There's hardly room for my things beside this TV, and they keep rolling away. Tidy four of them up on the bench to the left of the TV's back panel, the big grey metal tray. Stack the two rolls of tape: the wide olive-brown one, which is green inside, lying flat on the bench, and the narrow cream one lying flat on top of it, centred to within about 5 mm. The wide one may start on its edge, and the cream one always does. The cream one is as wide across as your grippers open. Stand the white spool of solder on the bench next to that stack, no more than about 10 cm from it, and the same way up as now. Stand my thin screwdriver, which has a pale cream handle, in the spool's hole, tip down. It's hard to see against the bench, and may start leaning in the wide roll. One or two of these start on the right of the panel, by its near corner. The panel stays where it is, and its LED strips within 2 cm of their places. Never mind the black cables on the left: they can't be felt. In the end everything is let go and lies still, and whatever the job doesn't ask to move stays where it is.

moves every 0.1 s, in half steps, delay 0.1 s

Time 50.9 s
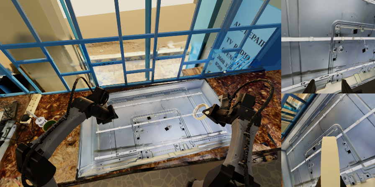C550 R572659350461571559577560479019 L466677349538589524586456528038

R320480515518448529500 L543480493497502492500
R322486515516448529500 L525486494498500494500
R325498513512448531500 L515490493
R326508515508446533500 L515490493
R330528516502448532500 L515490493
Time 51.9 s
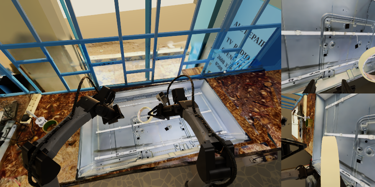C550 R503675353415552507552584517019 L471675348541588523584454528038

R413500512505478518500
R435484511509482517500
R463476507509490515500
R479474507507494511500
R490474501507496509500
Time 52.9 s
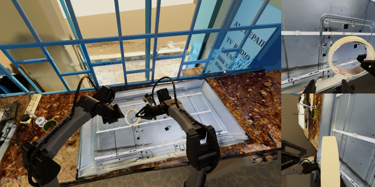C550 R491677355411545497544588521019 L471674349541588523584454528038

R496490498
R500494498
R500496498
R500496498
R502496498
R502496498
R502496498
R502496498
R502496498
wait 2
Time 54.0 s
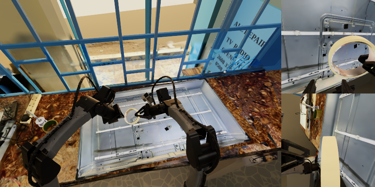C550 R491676355410544497542588523019 L471674349541588523584454528038

hold
hold
hold
hold
L513508513
L526516526504498498500
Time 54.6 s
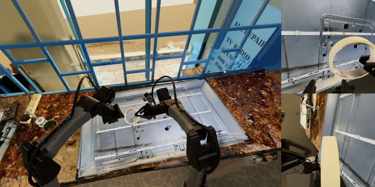C550 R491676355410544497542588523019 L471674349541588523584453528038

L530534526
L529546520502500500500
L521546516
L515548511
L510546505498498504500
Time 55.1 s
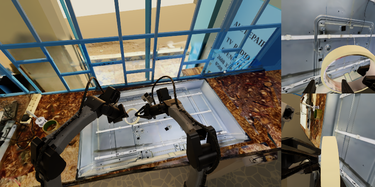C550 R491676355410544497542588522019 L477680352542588523584453527038

L508538505
L504528502
L500520502
L496516502
L496516500
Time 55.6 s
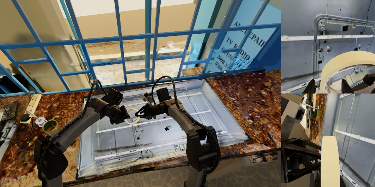C550 R491676355410544497542588523019 L478683353542588522584453528038

L496516500
L496516500
L496512500
L496506500
L498504502
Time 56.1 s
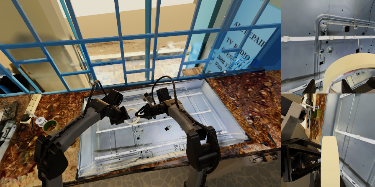C550 R491676355410544497542588523019 L478685353541588523584454528038

hold
hold
hold
L500500498500500500462
L500500500500500500462
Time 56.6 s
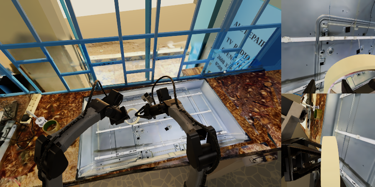C550 R491676355410544497542588523019 L478685353541588523584454528017

L500500500500500500485
L500498500500500500493
L500498500500500500493
L500498500500500500493
R500502500500500500530
R500502500500500500530
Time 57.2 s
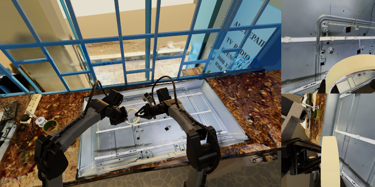C550 R491676355410544497542588523029 L478685353540589523584454528008

R500502500500500500519
hold
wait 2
R517498485496496498500
R534496472492492495500
R558478474492492497500 L476502500496488500493
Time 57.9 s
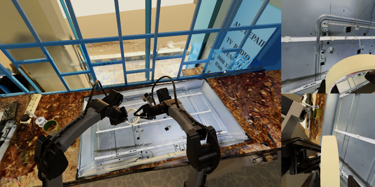C550 R492677353411545495543587522047 L477686352540589523584455529008

R577454486496494500500 L452506499490476501493
R582440502502498504500 L400514493484458505493
R578442504502500506500 L354514491479442507493
R560462498498500506500 L318502491481428509493
R544474499496500506500 L310490492483424507493
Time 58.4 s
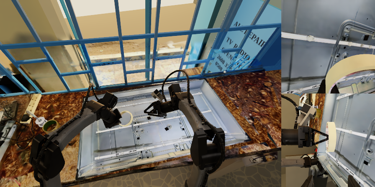C550 R508668355411546499544586525047 L459693351530593519576464554008

R522488496494498506500 L312492488483420507493
R506496496492496505500 L315502483479418507493
R500502498492496505500 L315510477477416506493
R498502500492498505500 L315512473475414506493
R498504502492500503500 L318510471475412506493
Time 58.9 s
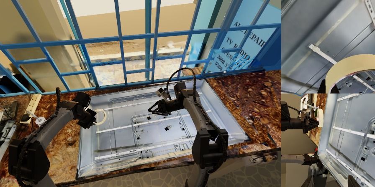C550 R511666355411545498543586526047 L422696351516597519538477590008

R498502502492500503500 L318510469475412506493
R500502504494500504500 L320514465473412506493
R500502502494500504500 L322520467471412506493
L325522473470416504493
L329522476472420502493
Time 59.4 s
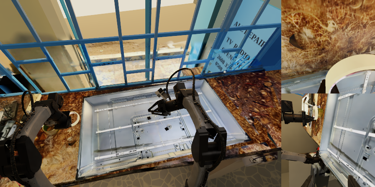C550 R510666355410544496542588523047 L385699349504599510482491598008

L349518477476430502493
L367514476478440502493
L407508479482458501493
L433504481486470499493
L468502478488482499493
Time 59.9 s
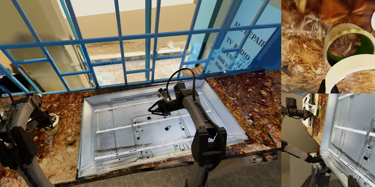C550 R510666355410543497541588523047 L359703350501600503448498586008

L486498477490490499493
L498498478492494499493
L497498480492496499493
L497498482492496499493
L497498482492496499493
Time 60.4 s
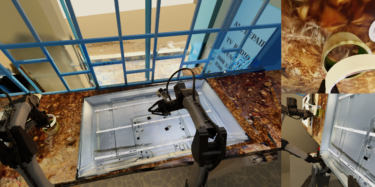C550 R510666355410543497541588523047 L358703349501600501445500584008

L497496484494496500493
L497498490
L496498494
hold
hold
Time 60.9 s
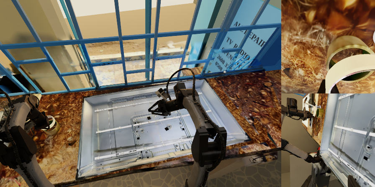C550 R510666355410543497541588523047 L358703347501600498444503583008

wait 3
L498506504502500500493
L498512506504500502493
L498514506
L500518502
L502520498
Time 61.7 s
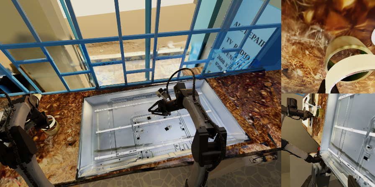C550 R510666355410543497541588523047 L357704347501600499444501583008

L504518498
L504518498
L504516498
L504518498
L504514502
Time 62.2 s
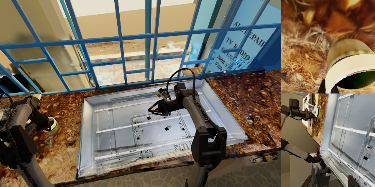C550 R510666355410543497541588523047 L358708346501600498444503583008

L502512502504502504493
L504512500502502502493
L504508498
L504502500
L506502500
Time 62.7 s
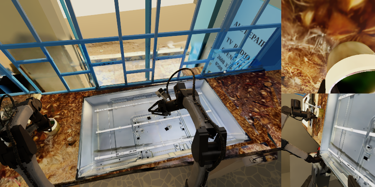C550 R510666355410543497541588523047 L357710346501600498444502583008

L506502498
L506502498
L506502498
L506500498
L506500498
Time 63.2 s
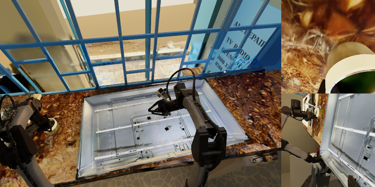C550 R510666355410543497541588523047 L357710346500600499444501583008

L504500496
L504500496
L504500496
L502498498
hold
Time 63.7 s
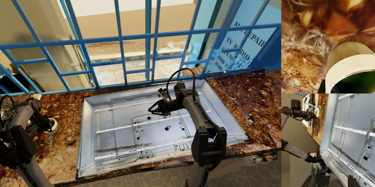C550 R510666355410543497541588523047 L357710346500600499444501583008

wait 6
L502500498500500500531
L502500500500500500531
L500500502502500500523
L498500506
L497500508
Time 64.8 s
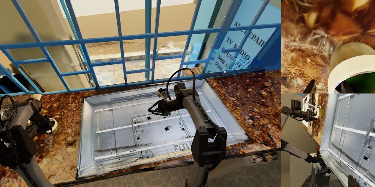C550 R510666355410543497541588523047 L358710345501600497444503583038

L497500508
L497500508
L500486500500500500500
L505472492496500498500
L507454486494500498500
L509438485492500497500
L505422492496500500500
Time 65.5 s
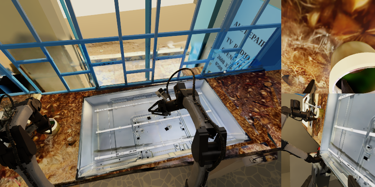C550 R510666355410543497541588523047 L358706345501600496444504582038

L502408498500500500500
L498414504504500502500
L498428506504500502500
L502460498
L502478494
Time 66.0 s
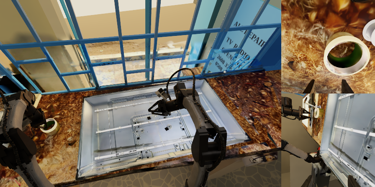C550 R510666355410543497541588523047 L357692347499600501444499583038

L505494492
L502496494
hold
hold
hold
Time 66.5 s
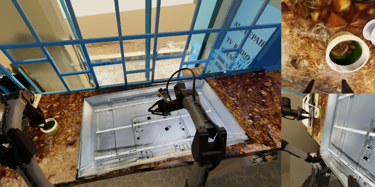C550 R510666355410543497541588523047 L357691346500600499444501583038

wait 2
L500506500
L500506500
L500506500
L500506502
L500506502
L500506500
hold
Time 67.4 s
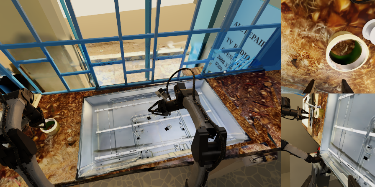C550 R510666355410543497541588523047 L357691346500600499444501583038

hold
hold
hold
hold
hold
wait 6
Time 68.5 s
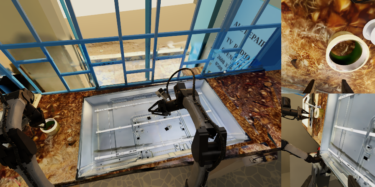C550 R510666355410543497541588523047 L357691346500600499444501583038

hold
hold
hold
hold
hold
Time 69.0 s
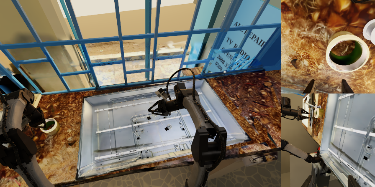C550 R510666355410543497541588523047 L357691346500600499444501583038

done
